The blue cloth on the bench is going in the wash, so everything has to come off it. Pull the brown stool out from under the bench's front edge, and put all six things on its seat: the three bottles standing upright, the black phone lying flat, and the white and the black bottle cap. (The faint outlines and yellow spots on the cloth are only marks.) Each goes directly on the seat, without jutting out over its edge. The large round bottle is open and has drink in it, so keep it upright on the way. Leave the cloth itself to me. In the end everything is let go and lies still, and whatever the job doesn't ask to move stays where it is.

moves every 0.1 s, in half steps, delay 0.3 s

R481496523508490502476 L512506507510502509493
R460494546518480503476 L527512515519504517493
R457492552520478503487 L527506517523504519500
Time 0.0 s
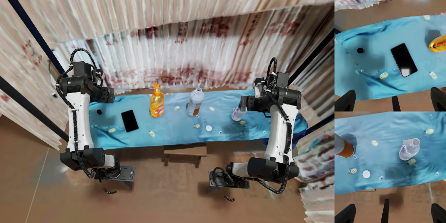C556 R601659365503588548600499495094 L425658375503587549600498497094

R447496553520472505500 L535498510529506519500
R443494553518470505500 L542504506529506517500
R433498554518466505500 L558518497525512517500
R442498545516472505500 L546510500523508513500
R446502543514472505500 L540508502523506511500
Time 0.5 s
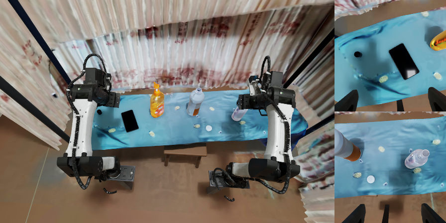C556 R596659371498585553600500504070 L432664374500585552599507489088

R446504543512472505500 L544514500525506511500
R438506545512468505500 L558522493525512513500
R446506537510474503500 L544512496523508511500
R455504530508478504500 L540508498524506509500
R463502524508480504500 L544512498526506509500
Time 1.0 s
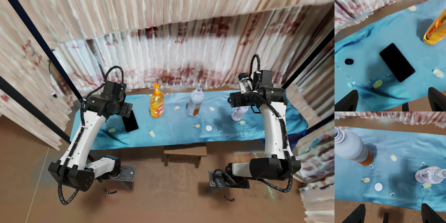C556 R586661378487581557598501520070 L444673370500582558595518476088

R463504524506480504500 L554524489525510511500
R467504520504484504500 L542512494522506507500
R467504520504484504500 L538510496524504507500
R467502520506484504500 L542514494526506507500
R465500520508482506500 L553526485526512509500
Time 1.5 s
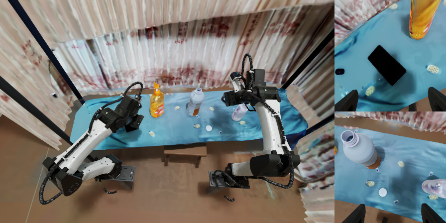C556 R580663382481580557595501530070 L457681365501578563588529462088

R469502518506484506500 L542516492522508505500
R469502520506484506500 L540512492524506503500
R467502522506482504500 L544516490524506503500
R463502522506482504500 L553530481524512507500
R467500520506484504500 L541524488520506505500
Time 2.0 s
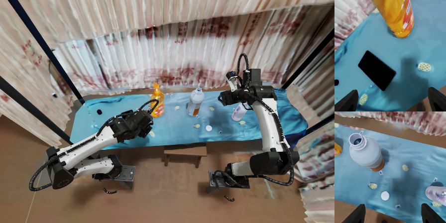C556 R576664384477579557593501536070 L466690360504573568579540454088

R467500520508484506500 L539522488520506503500
R467498520508482506500 L543524484522506503500
R463500522508482506500 L551536473522512507500
R467500520506484504500 L539528480518508505500
R465500520506482504500 L537524480518506503500
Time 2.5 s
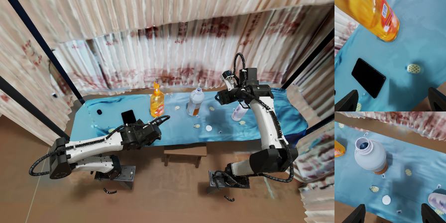C556 R572664386473578557591501541070 L476698354507567573570549448088

R465500520506482504500 L539526476520508501500
R463498522508482506500 L546538466520514505500
R467494518508484506500 L535532472518510503500
R467494518510484505500 L535528476518508503500
R465496520508482506500 L539530474520510503500
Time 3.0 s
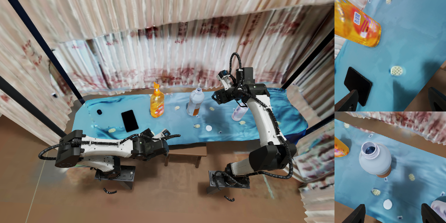C556 R568666389469577555588501548070 L486709345513563577555560442088

R463500522508480506500 L542542468520514507500
R465502520506482506500 L533534474518512505500
R465498518508482506500 L535534480518512503500
R463494518508482506500 L541538480520514503500
R461496520508480506500 L547552476520520509500
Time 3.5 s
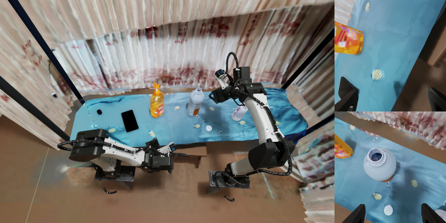C556 R565667391465576555585501552070 L492718338517559579543568440088

R467496518506484504500 L533536482518516507500
R465494520508484506500 L539532488520516505500
R463488520510482505500 L550534489522520505500
R459486522512480505500 L559550485522524509500
R465486520510482505500 L548530490518518505500
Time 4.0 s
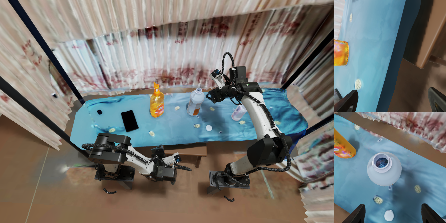C556 R561669394461575553582501558070 L499729333522556580531574440088

R467486520510484505500 L552528493520520505500
R467486520508486506500 L560532495522522505500
R465486522508484506500 L564550495525526511500
R469484518508486506500 L568556499525528511500
R477476515510488505500 L576550502522528507500
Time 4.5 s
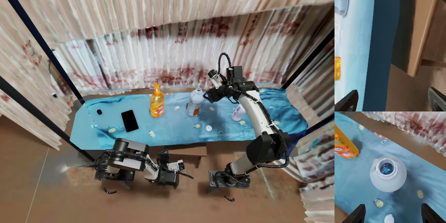C556 R558671395458575552578501562070 L506740331528552581517580443088

R481470513512492505500 L578548506522528507500
R481470511512492505500 L577548512522528507500
R481470511510492505500 L569548520520524507500
R482472509510492505500 L561544525518522507500
R484474509508494506500 L555532519514520503500
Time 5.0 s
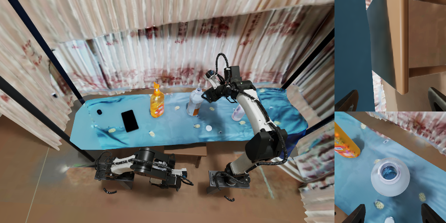C556 R556672397457575550577501564070 L516757330538547580493588452088

R490486507506494504500 L545526516510516503500
R494494502 L533522514508512502500
L525522515506508502500
L517522515504506504500
L515520513504504504500
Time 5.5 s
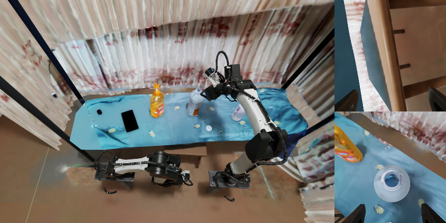C556 R554669398453572552574500567070 L522766333544543579482590461088

L513518511
L511520511502502502500
L509520512
L507520514502502502500
L509514512
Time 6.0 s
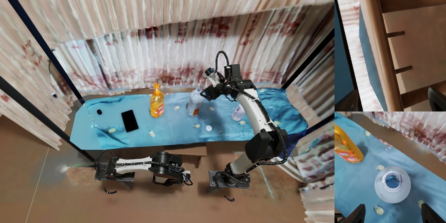C556 R554669398453571552574500567070 L524770335545542579478591464088

L507510510
L506504508
L506504506
L506504506
L504504506
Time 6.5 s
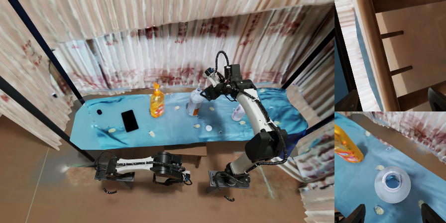C556 R554669398453571552574500567070 L524772336545542579475590465088

L504504506
L500504504
hold
hold
hold
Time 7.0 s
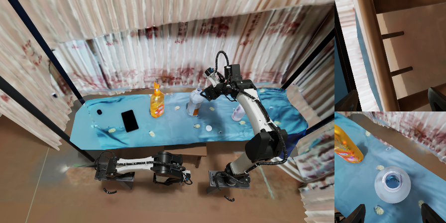C556 R554669398453571552574500567070 L525772336545542579476591465088

hold
L527504515498504502500
L551510527498506504500
L549510526498506504500
L542510538500506506500
L532514544501506510500
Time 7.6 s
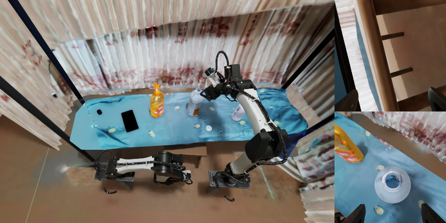C556 R554669398453571552574500567070 L527773337546542578477591465088

L527512549501502510500
L523506549500498506500
L511506523500500506460
L502510506498504508460
L496514494499504510460
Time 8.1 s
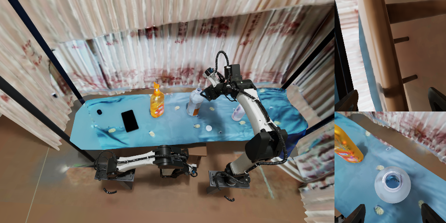C556 R554669398453571552574500567070 L536773347546541579479591465088

L496504496500502506460
L498496500500500502460
L496498500502498504461
L496498500502498504461
L487498487502496504490
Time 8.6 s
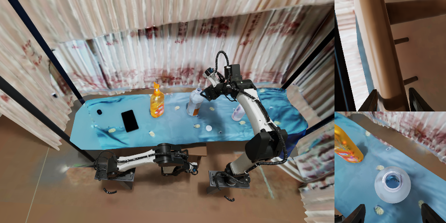C556 R554669398453571552574500567070 L538774349547542577478591464040

L479498475502492504490
L467500450502490506490
L456502428504490508490
L449504412505492510490
L449504406505494512490
L455504412503496514490
